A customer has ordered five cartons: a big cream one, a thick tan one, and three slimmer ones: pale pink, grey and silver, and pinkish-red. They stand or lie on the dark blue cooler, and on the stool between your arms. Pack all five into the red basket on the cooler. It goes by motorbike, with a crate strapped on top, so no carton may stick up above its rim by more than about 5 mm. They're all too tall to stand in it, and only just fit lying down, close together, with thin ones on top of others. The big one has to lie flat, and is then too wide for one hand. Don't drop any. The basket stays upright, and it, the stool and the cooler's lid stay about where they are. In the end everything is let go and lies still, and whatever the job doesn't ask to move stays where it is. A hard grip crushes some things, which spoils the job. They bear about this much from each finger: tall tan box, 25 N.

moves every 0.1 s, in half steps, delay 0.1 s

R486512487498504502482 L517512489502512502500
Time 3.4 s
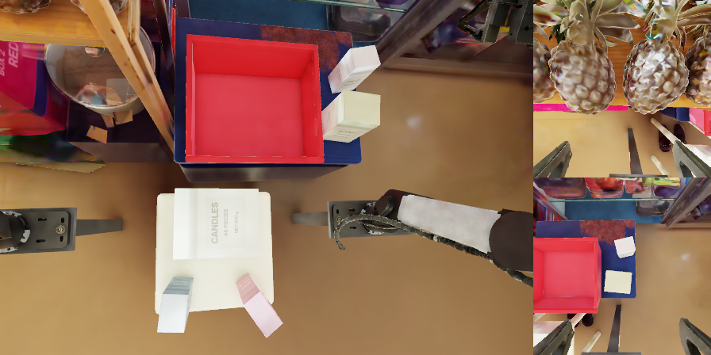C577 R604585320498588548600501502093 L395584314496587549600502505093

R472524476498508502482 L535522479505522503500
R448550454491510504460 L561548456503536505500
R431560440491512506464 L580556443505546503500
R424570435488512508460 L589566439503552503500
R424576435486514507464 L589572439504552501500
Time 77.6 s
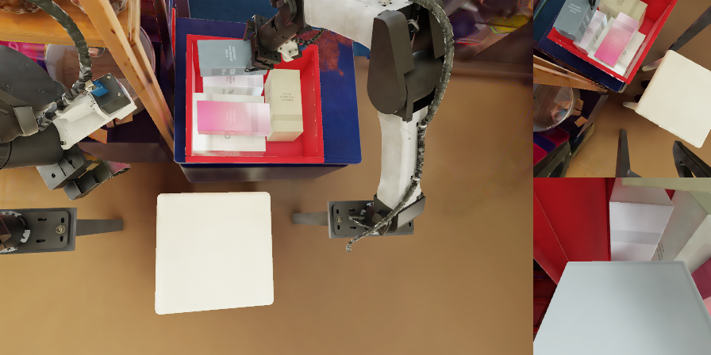C577 R520674350455589500510505401065 L466613277541587526553500415093

R511582486490502498500
R511568486492502498500
R511554488492502498500
R511550486493502496500
R512546484491502496516
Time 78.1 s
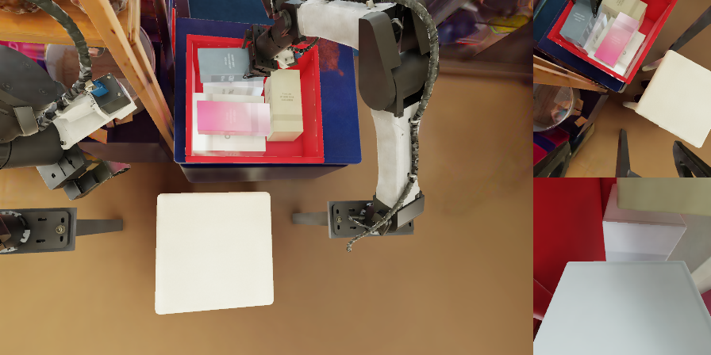C577 R520680350455589500510505401065 L466613277541587526553500415093

R514544484491502496516
R514544484491502496509
R516544483491502494500
R516544483491504494500
R516540483491502494500
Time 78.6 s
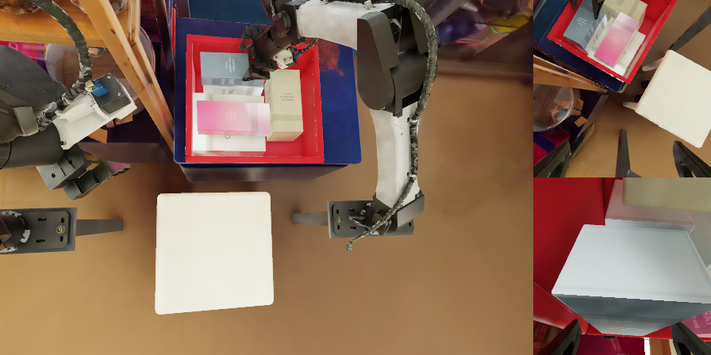C577 R519682350454589499510504401080 L466613277541587526553500415093

R515530487493502494500
R510516492
R508508493
R506506493
R505506495
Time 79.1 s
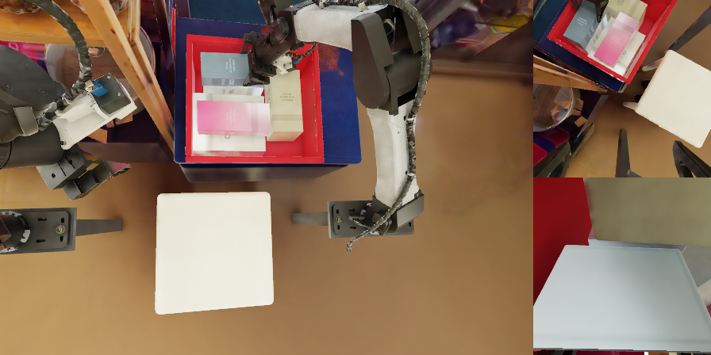C577 R520685348455589497510502401080 L466613277541587526553500415093

R505504495
R505504495
R505504495
R503502497
hold
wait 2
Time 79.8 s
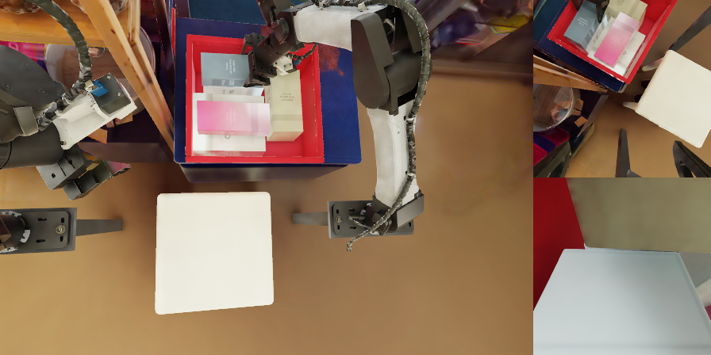C577 R520686348455589497510501400080 L466613277541587526553500415093

hold
hold
hold
hold
R497460503
R497422503503500503500
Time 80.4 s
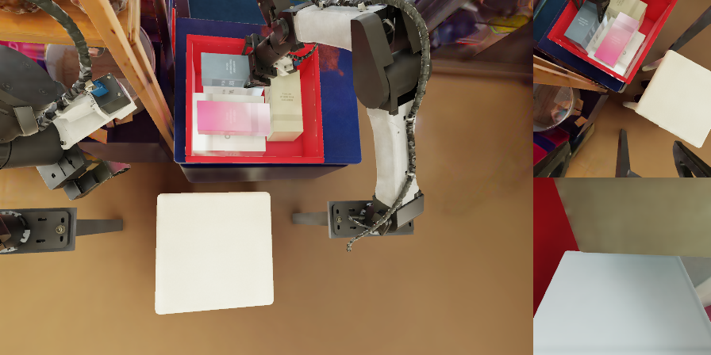C577 R521686347456590496510500400080 L466613277541587526553500415093

R509394506502502502500
R518368510503504503500
R544360526507510506507
R569364539509518506507
R592378546509524506509
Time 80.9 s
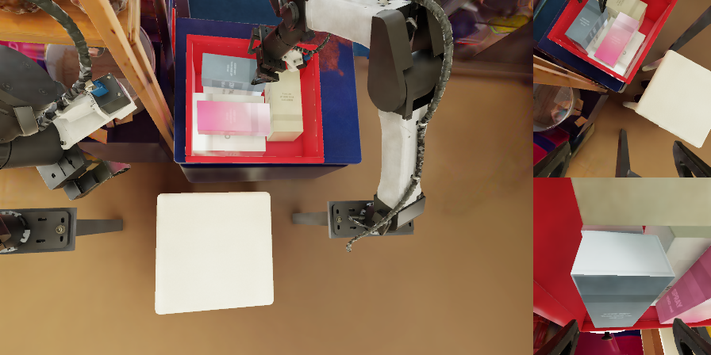C577 R527671347458590495505497400086 L466613277541587526553500415093

R604392539505526503506
R606400531503524503505
R600400528505524503500
R600398530507524504500
R599394535510526502500
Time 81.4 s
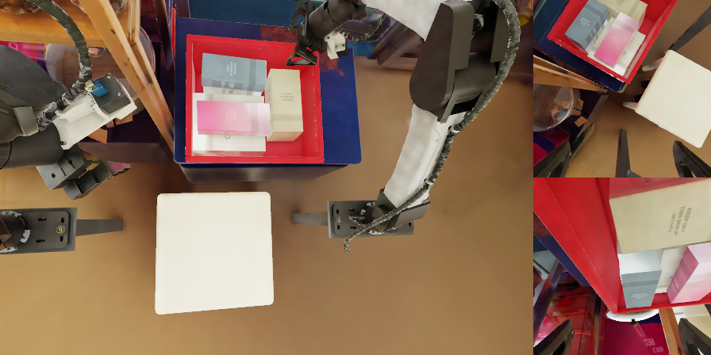C577 R550658354458591501484494401093 L466613277541587526553500415093

R585394541514524503500
R572394548518520504500
R541414537518512504500
R517432524518506504500
R501446515514502503500
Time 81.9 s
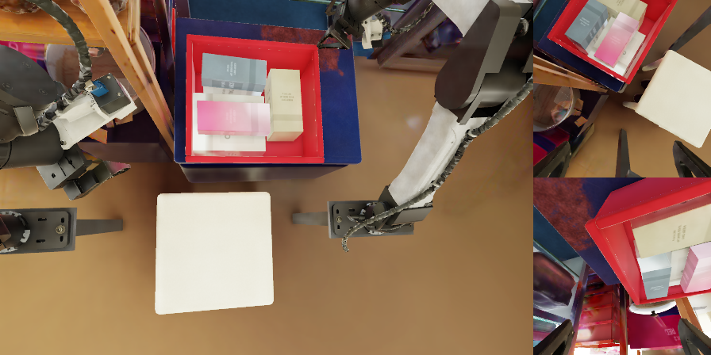C577 R565649360459591508471495404093 L466613277541587526553500415093

R495450513514500503500
R495452513514500501500
R495452515516498501500
R495454515516498501500
R495466513512498503500
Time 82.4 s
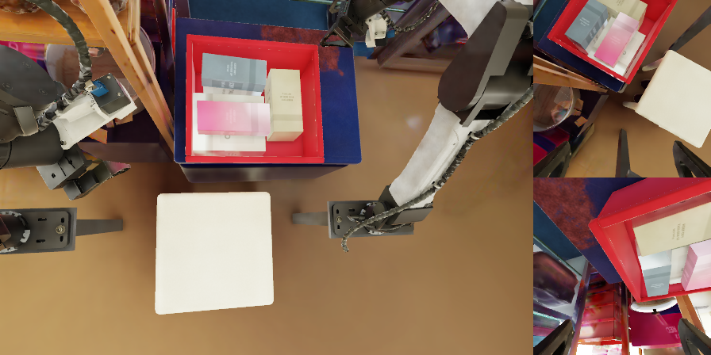C577 R565645360458590511471498404093 L466613277541587526553500415093

R496484511508498502500
R497500505
R498506502
R498506502
R498506500
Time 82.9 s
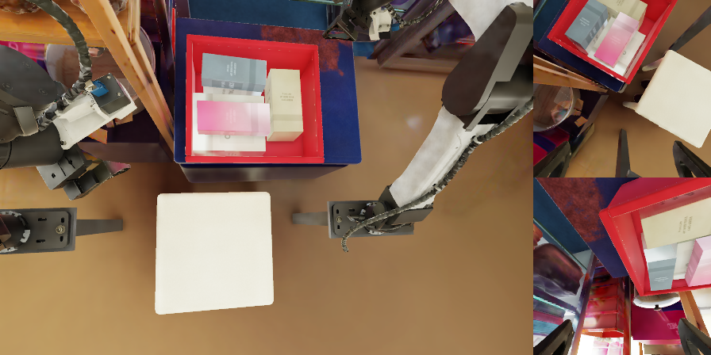C577 R565642362458590514471501404093 L466613277541587526553500415093

R498506500
R498506498
R498506498
R498506498
R498506498
R498506498
R498506498
R500506498
R500506498
R500506498
R500506498
R500506498
R500506498
R500506498
R500506498
R500506498
R500506498
R500504498
hold
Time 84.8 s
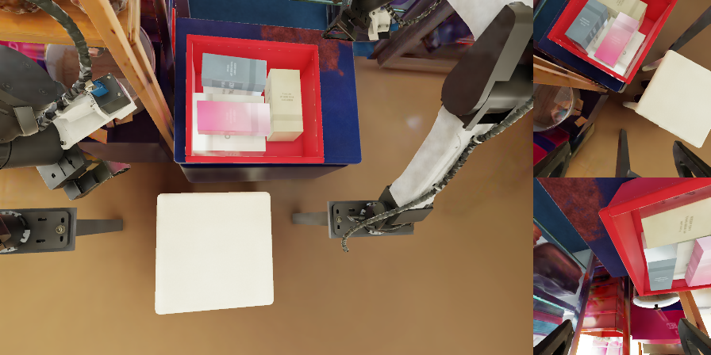C577 R564643362458590514471501404093 L466613277541587526553500415093

hold
hold
hold
hold
hold
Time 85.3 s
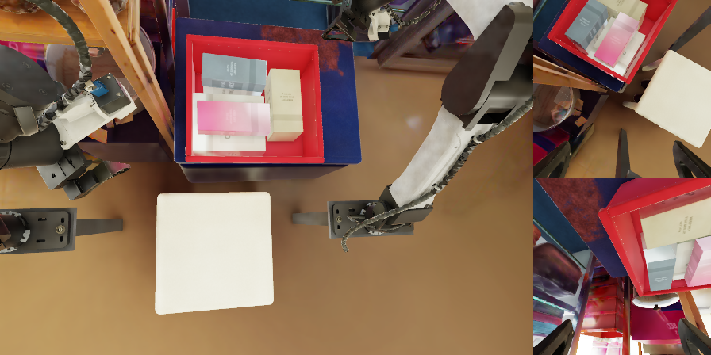C577 R564643362458590514471501404093 L466613277541587526553500415093

done
